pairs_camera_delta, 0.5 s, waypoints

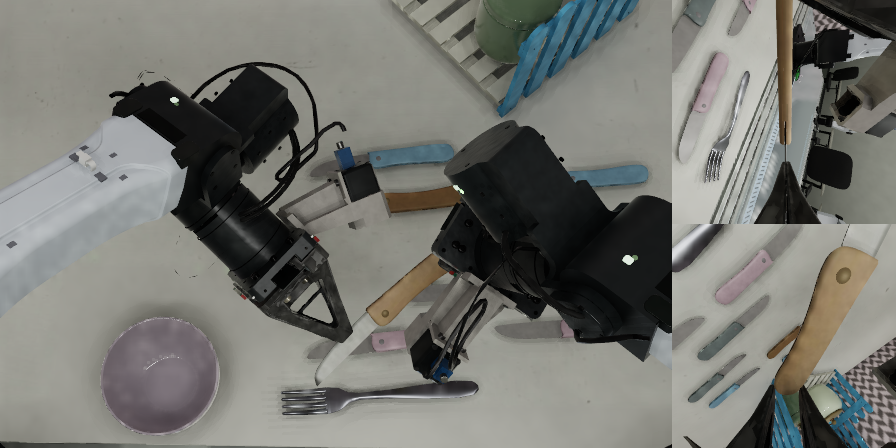R 109 18 739, -27 -5 96, -81 -52 -26, 22. L 1 88 722, 67 69 26, 28 8 -96, 0. Camera 853, -1 -32 -95

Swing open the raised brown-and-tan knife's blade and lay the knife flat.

R: position x=+0 y=+2 z=+0 rotation rx=-1.6 ry=+0.3 rz=-1.5 grip=-22 | L: position x=-2 y=-1 z=-5 rotation rx=-0.6 ry=-0.4 rz=+0.4 grip=-1
